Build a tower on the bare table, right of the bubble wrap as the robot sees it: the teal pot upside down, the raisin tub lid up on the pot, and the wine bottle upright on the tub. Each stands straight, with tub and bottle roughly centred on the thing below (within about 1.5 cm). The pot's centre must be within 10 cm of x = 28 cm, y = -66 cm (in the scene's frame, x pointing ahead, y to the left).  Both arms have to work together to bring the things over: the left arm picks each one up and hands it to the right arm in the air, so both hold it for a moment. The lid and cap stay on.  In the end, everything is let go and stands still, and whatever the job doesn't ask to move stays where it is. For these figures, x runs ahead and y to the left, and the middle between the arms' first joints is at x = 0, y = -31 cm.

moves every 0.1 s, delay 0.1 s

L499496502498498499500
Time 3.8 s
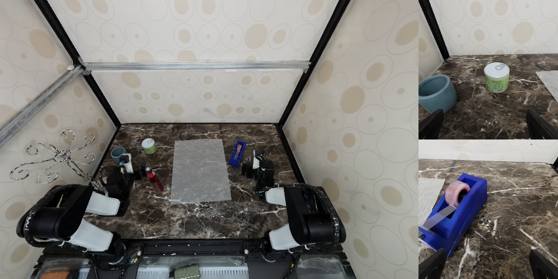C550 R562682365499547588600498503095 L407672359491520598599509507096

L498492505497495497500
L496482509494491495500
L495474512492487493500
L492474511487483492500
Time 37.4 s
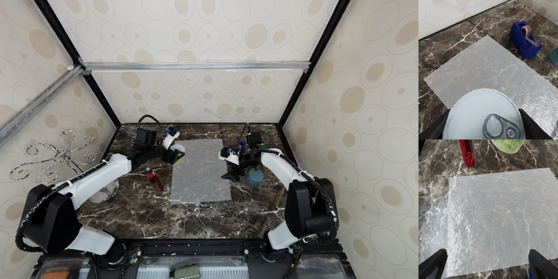C550 R514663345421560508509498600094 L467655362562562548567491426074

R467467501503497524500 L535456472514535485490
R468466501503496524500 L534457472514535485490
R470465501503495524500 L534457472515535484490
R473467500502495522500 L533458474515533484490
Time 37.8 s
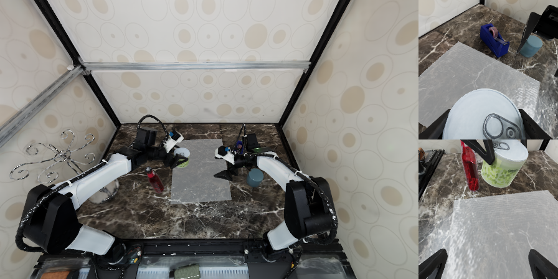C550 R506659346411544506507500600094 L474652354577556532544489411074

R480472500502495518500 L528461479513528485490
R483475500502495515500 L524463481512525486490
R487478500501495513500 L523464482512523487490
R488483499500496511500 L522465483511521487490
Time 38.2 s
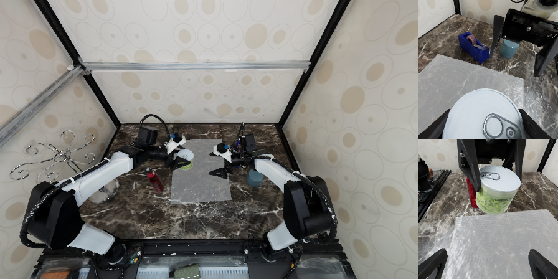C550 R501653346405532504504499600094 L479650350584550519527490404074

R490486498500496509500 L520466484510520487490
R492488497500496508500 L517467487510517488490
R492487498501496507500 L515468487510516488490
R492488498500496507500 L515468487509516488490
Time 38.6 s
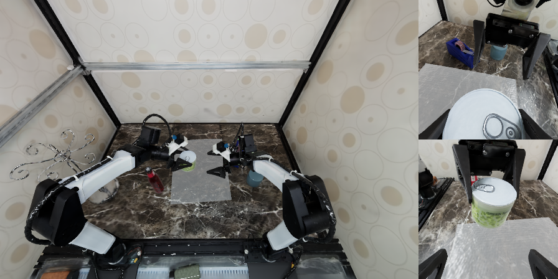C550 R499652346404527502502500600094 L482649347587547511517491402074

R491489498500496507500 L516468486509516487490
R493490497500496507500 L515469488509515488490
R495491497500497505500 L513470490508512489490
R497491498501497504500 L511469492508511489490
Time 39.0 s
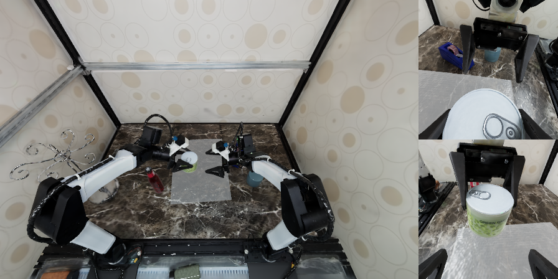C550 R497651346403524501501501600094 L483648345589545506511492401074

R497491498501497504500 L509470494508509490490
R497492498501497503500 L509470494508509490490
R497492498501498503500 L509470494507509490490
R498492499501498503500 L508473494507508491490
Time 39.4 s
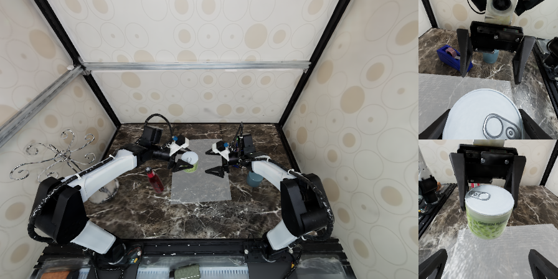C550 R497650346403522499500501600094 L484646345590543505508494401074

R498493500 L506479494505506492490
R499495500 L504487495503504495490
R500497500 L501491496502503497490
L500494497
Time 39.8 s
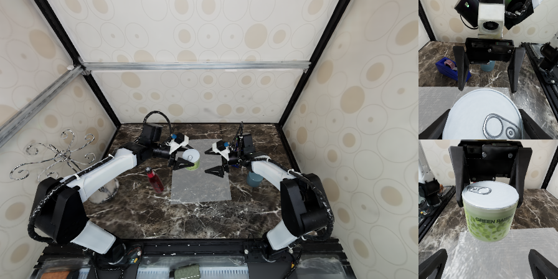C550 R497649345402520498498501600094 L486642344593537501503497400074

L499496499
L499497500
L499497500
L499498500
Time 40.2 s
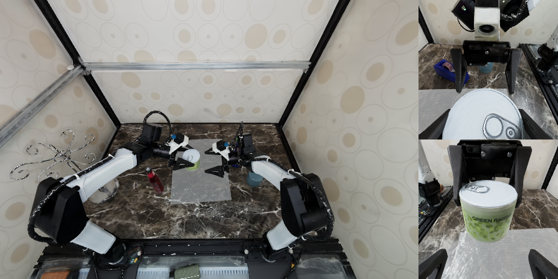C550 R497649345402520498498501600094 L486641344593536501501498400074

L499498500
hold
hold
hold
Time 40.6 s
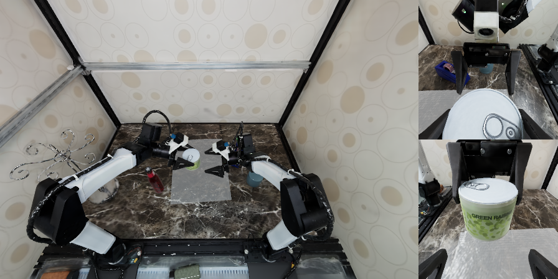C550 R497649345402520498498501600094 L486640344593536501501499400074

L499502500
L499502500
L499502501
L499502501
hold
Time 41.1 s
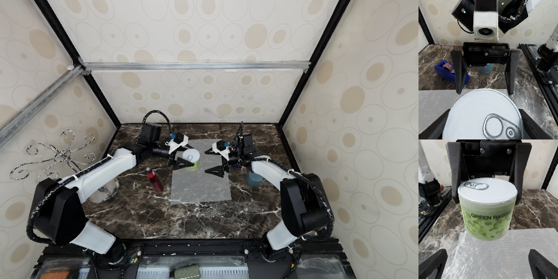C550 R497649345402520498498501600094 L486640344593536501501498400074

R492498500
R483498500
R474497500
R472499501
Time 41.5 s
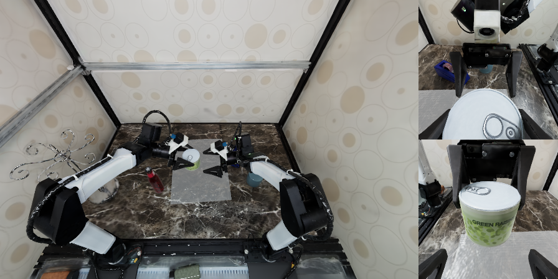C550 R492648344402519496496500600094 L486640344593536501502498400074

R476501504500503499500
R481503506500504498500
R484505507499504498500
R487507507499504498500
